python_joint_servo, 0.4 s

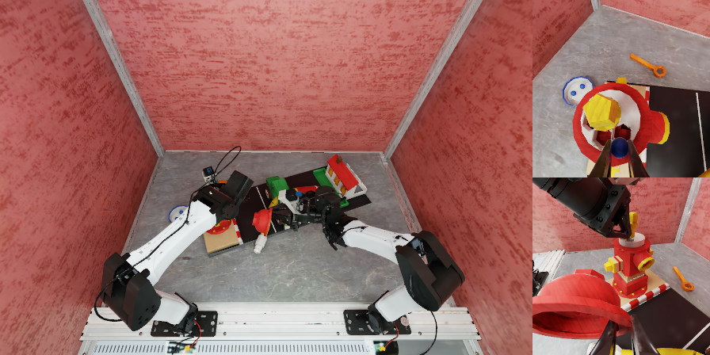R joints 33 90 46 30 -46 -10, 290 29 200, 18 97 -18, 98 -18 0, 13. L joints -33 82 74 -56 -42 -52, 331 219 215, 63 37 -68, 48 -88 -4, 15. Camera -119 58 886, 63 -1 -78, -1 -100 1
right.servo_j([0.578, 1.575, 0.804, 0.520, -0.798, -0.174])
right.gripper.move(0.013)
left.servo_j([-0.578, 1.438, 1.289, -0.979, -0.725, -0.903])
left.gripper.move(0.015)

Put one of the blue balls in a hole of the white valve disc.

right.gripper.move(0.000)
left.servo_j([-0.549, 1.411, 1.245, -0.885, -0.700, -0.849])
left.gripper.move(0.009)
